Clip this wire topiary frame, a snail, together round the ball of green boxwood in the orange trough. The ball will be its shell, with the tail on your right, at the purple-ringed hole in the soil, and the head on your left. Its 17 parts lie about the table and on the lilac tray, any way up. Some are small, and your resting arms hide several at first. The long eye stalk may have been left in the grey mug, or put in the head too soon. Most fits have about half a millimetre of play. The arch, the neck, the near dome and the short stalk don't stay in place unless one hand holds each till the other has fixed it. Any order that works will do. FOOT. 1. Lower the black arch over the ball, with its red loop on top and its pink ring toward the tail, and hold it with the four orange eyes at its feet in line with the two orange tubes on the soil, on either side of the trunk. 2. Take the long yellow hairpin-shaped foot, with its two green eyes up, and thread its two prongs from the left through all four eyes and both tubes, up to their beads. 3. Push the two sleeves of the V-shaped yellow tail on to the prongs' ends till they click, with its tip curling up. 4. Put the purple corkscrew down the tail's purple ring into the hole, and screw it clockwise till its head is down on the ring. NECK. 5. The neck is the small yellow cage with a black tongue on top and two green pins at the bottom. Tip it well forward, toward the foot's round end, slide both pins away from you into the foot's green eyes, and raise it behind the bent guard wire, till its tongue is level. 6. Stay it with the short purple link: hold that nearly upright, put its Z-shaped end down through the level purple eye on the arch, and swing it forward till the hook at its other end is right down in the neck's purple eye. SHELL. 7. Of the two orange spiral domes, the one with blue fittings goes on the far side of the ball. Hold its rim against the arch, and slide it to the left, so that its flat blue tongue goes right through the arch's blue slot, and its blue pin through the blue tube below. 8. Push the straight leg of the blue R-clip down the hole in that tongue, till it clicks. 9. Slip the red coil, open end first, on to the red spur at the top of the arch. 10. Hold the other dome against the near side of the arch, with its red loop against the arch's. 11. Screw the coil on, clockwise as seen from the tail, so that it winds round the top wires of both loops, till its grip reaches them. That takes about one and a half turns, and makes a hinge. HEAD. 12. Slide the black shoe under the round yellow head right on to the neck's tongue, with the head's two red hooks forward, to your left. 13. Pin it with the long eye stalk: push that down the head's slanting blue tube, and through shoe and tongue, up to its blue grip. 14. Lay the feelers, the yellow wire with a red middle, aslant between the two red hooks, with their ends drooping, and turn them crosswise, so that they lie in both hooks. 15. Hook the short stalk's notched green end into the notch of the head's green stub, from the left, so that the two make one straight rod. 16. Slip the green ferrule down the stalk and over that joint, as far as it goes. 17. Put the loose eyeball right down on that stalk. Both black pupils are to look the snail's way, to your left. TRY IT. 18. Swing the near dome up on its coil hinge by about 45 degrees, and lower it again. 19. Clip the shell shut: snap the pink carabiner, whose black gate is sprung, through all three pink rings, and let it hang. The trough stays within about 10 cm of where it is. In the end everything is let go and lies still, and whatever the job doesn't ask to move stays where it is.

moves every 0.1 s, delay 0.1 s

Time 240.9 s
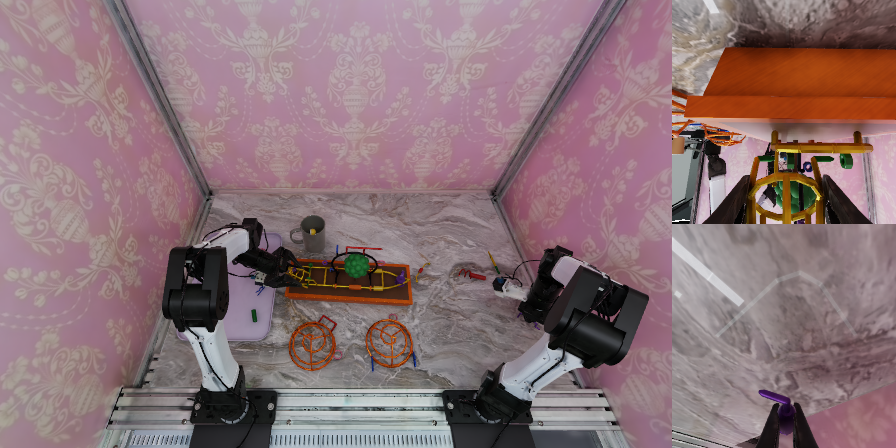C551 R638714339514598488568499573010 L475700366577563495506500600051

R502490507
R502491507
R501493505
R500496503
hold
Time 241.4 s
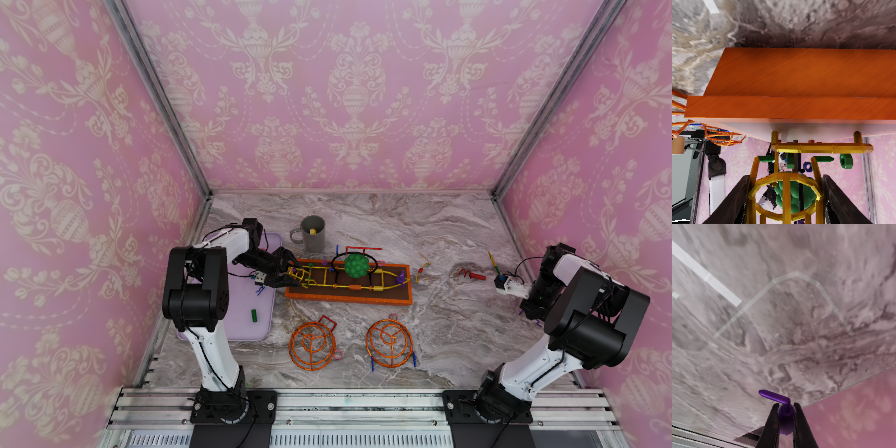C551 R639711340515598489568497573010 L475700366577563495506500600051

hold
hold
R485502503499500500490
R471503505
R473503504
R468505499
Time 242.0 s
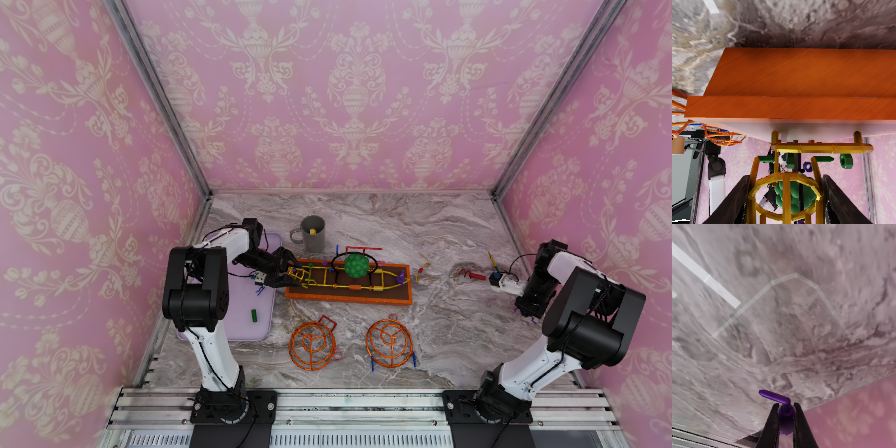C551 R635711343516598490566497575010 L475700366577563495506500600051

R466507497498503501490
R460509497498503501490
R465508498498503501490
R472510497498504500490
R478512497499505500490
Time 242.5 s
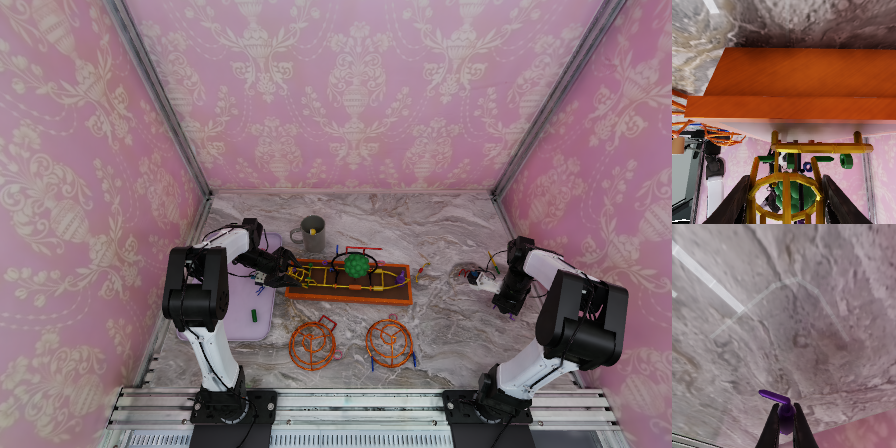C551 R622712345516598490564497577010 L475700366577563495506500600051

R481513497499505500490
R484512499499504500490
R487511500500503500490
R489512499
R493515497
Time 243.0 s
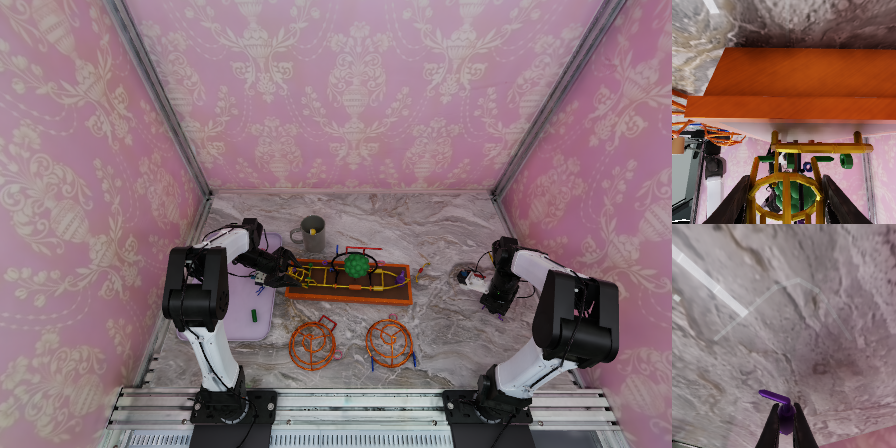C551 R615714345516598490566497575010 L475700366577563495506500600051

R496516497
R498518497
R498519496
R498517496
R498513496
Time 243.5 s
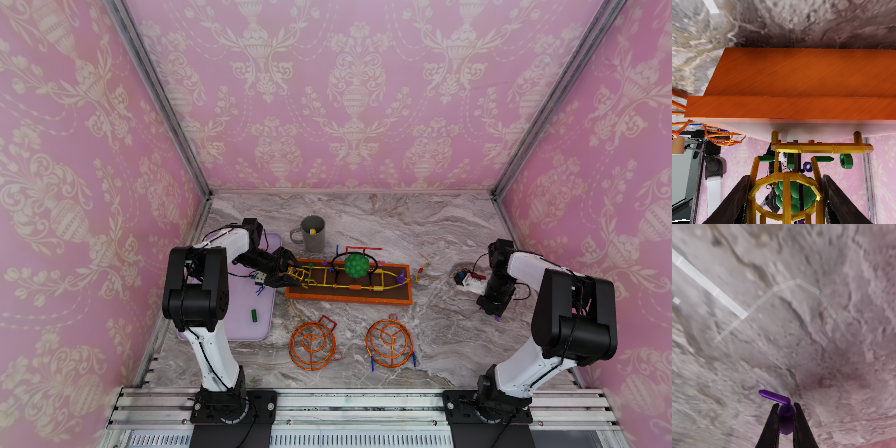C551 R614716345515598491567496574010 L475700366577563495506500600051

R498511497
R498510496
R498510496
R498510495
R498509496
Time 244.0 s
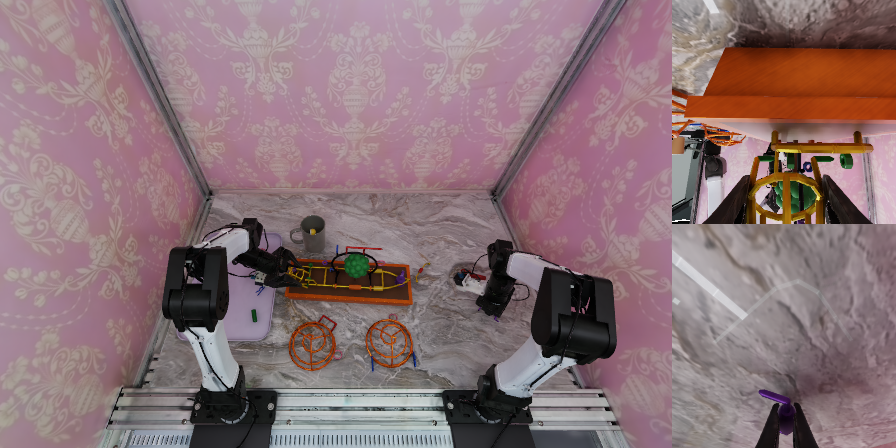C551 R613717345515598491567497574010 L475700366577563495506500600051

R499506497
R500502500
hold
hold
R500500500500500500523
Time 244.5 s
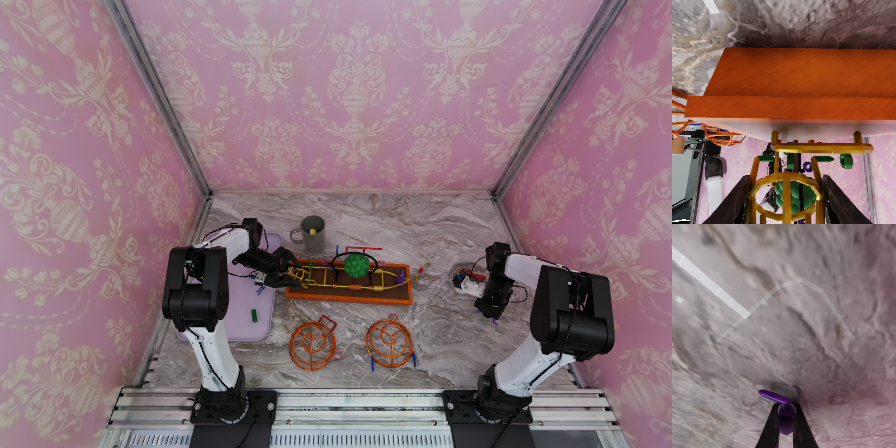C551 R613719345515598489567498574010 L475700366577563495506500600051

R500500499500500500523
R500500500500500500519
hold
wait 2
R501493498504500505500
R501486497508501510500
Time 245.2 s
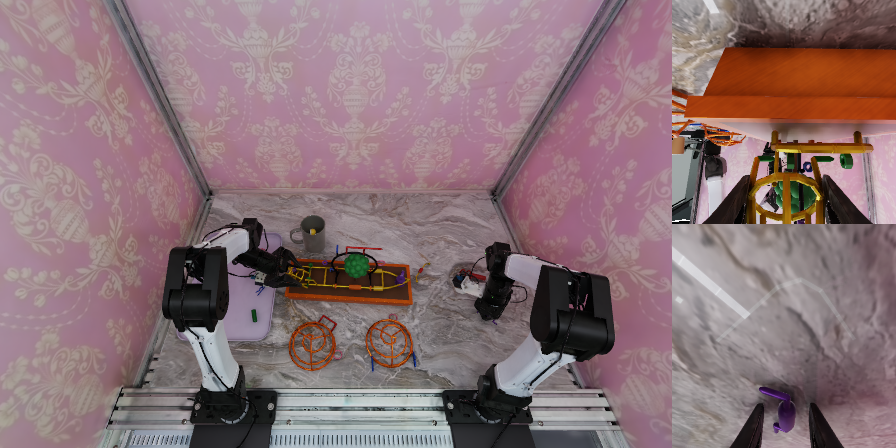C551 R613719345515598489567498574032 L475700366577563495506500600051

R501485498516500518500
R502485502524498524500
R499490504525496524500
R495493508524493522500
R493493511518492515500
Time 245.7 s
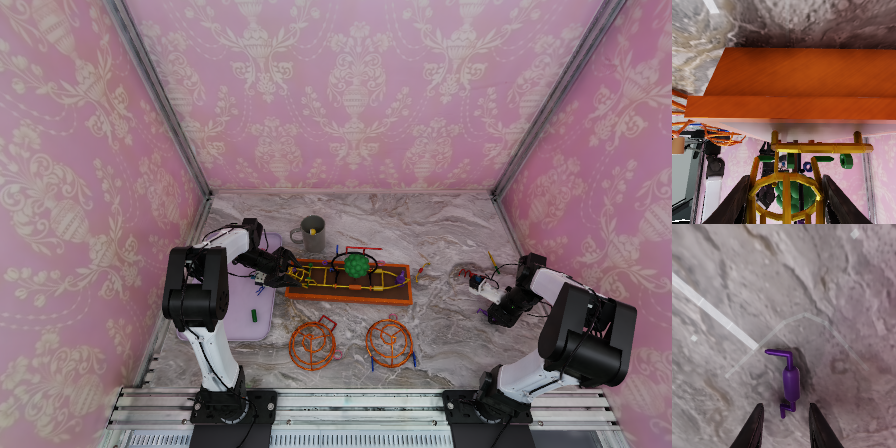C551 R615717341495600505573501569032 L475700366577563495506500600051

R493493512513492508500
R495492511509494504500
R498493508507496502500
R499494505505498501500
R500494504504498500500
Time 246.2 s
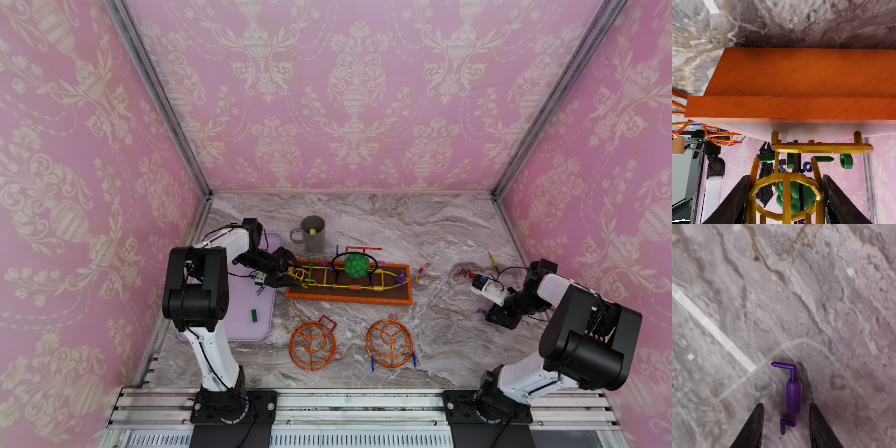C551 R613716343481597516568501573032 L475700366577563495506500600051

R501495503503499499500
R501497502
R501499501
hold
hold
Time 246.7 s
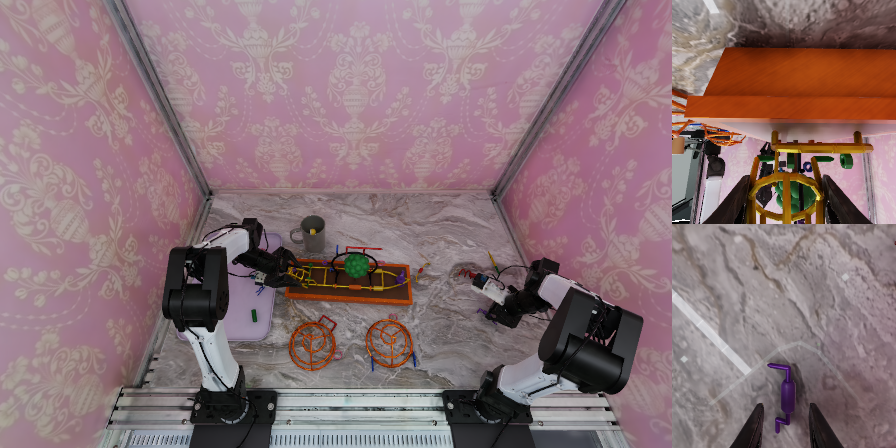C551 R613715344481596519567498574032 L475700366577563495506500600051

hold
R499504501
R498507502
R498509502
R497511502
R497512503
R496514503498500502500
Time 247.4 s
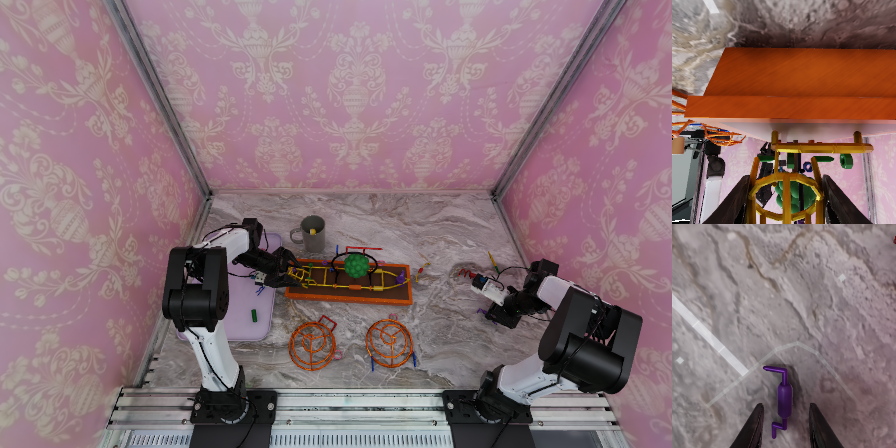C551 R614716345482596521567497574032 L475700366577563495506500600051

R496512503
R497509501
R497506500
R497504500
R496504500
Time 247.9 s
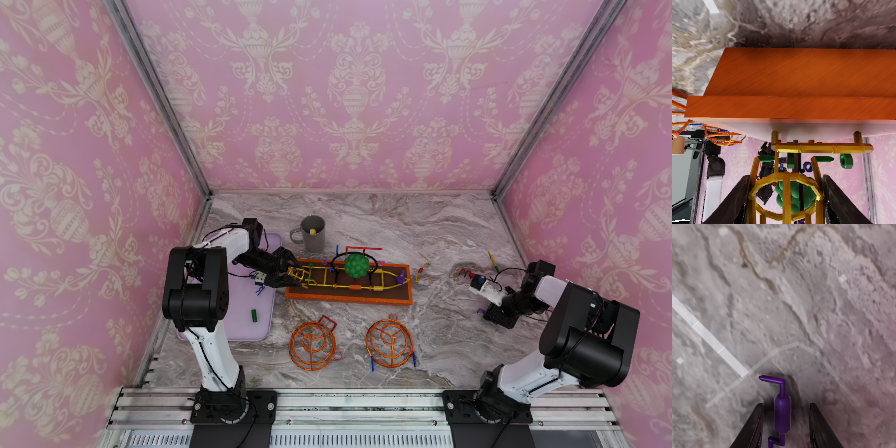C551 R613719345482596520567497574032 L475700366577563495506500600051

R496504499
R497504500
R498503500
R499502500
R499502500
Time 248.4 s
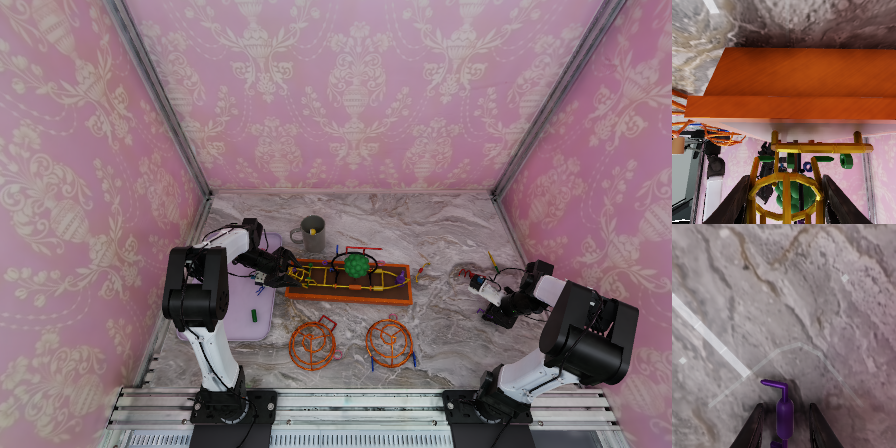C551 R613719345481596520567498574032 L475700366577563495506500600051

R499502500
R499502500
hold
R499502500
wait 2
R499502500
R499502500
R499502500499500500467
R499502500499500500467
R502502502501500499487
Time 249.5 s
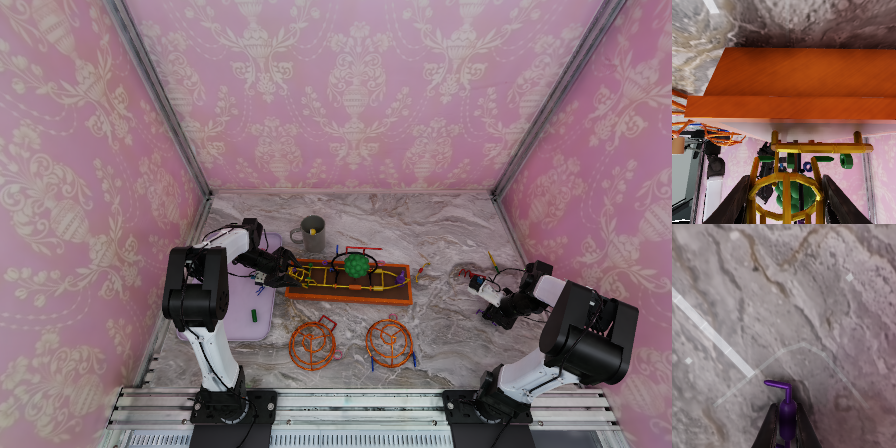C551 R611719344479596518568501573012 L475700366577563495506500600051

R504502503501499498491
R504502503501499498491
R503502503501499498491
R503492502
R503483501
R504475502
R505468502501500498491
R504473501
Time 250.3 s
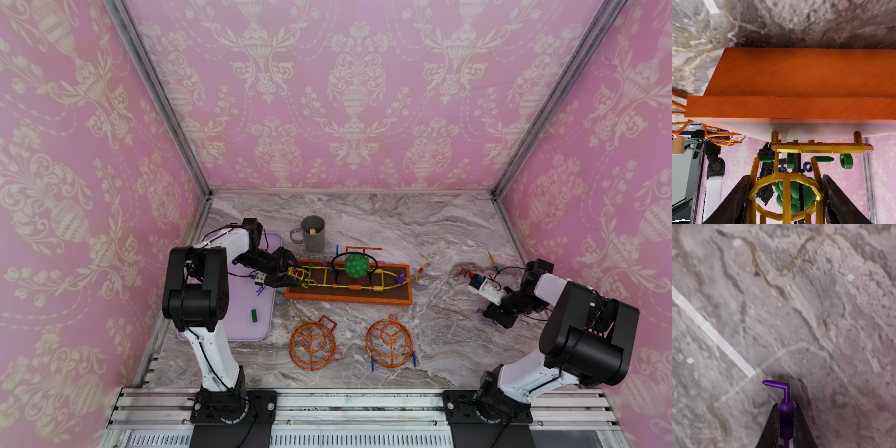C551 R612718345479596517568502573010 L475700366577563495506500600051

R502482497
R501489495
R501491496
R502491498
R503491499
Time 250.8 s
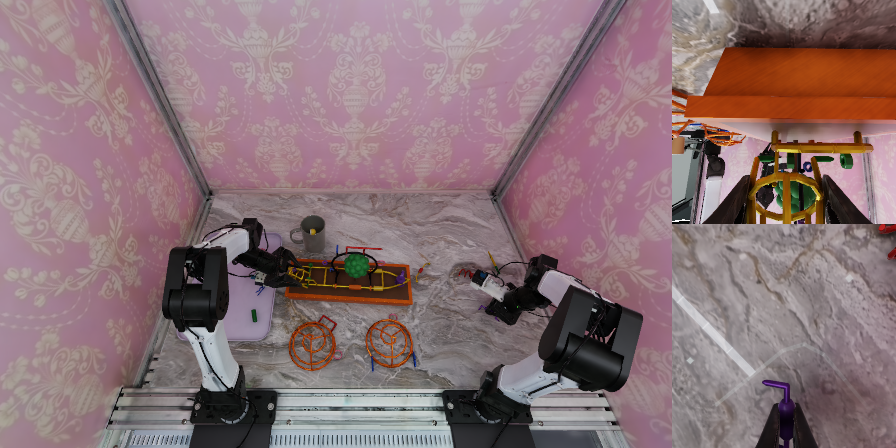C551 R612714345479596518568501573010 L475700366577563495506500600051

R504491500
R504494500
R502497500
hold
hold
